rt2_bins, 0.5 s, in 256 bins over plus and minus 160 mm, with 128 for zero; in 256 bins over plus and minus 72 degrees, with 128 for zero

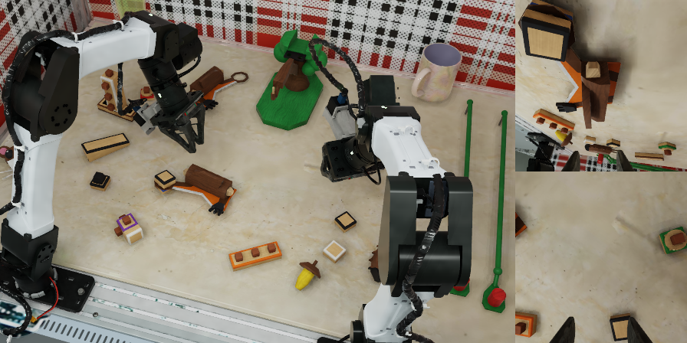R 312 -170 125, 29 40 -87, 60 -79 -16, 40. L 316 108 106, -23 -44 -87, 97 -18 -16, 30. Camera -397 -216 952, 62 17 -77, 27 -96 0

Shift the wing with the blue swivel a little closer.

0 128 128 127 128 128 128 146 128 128 128 128 128 128 176
